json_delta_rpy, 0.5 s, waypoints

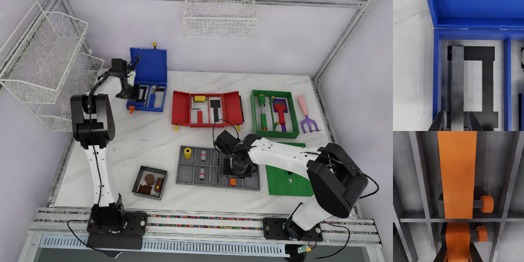R 186 -107 24, 1 1 -100, -5 -100 -1, 19. L 554 345 36, 47 -2 -88, -3 -100 1, 23. Camera -110 45 853, 51 0 -86, 3 -100 2

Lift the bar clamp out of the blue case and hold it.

{"right": {"position": {"x": 0.0, "y": 0.0, "z": 0.2}, "rotation": {"roll": -0.1, "pitch": 0.1, "yaw": 0.0}, "grip": 0.00}, "left": {"position": {"x": 2.0, "y": -1.5, "z": -15.7}, "rotation": {"roll": -0.1, "pitch": 1.4, "yaw": -0.2}}}
